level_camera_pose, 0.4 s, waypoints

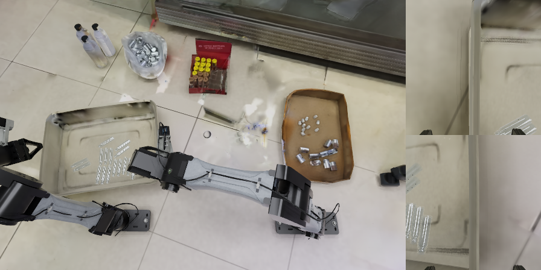R -160 732 191, -31 85 43, 95 29 12, 58. L -597 729 234, 20 84 50, 95 -30 12, 59. Camera 851, -3 94 35, 100 3 0
R460683298469585543595529512058 L351682308520584550595470512059

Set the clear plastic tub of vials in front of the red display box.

R456693302469585542595529512058 L353693314519584551595470513058
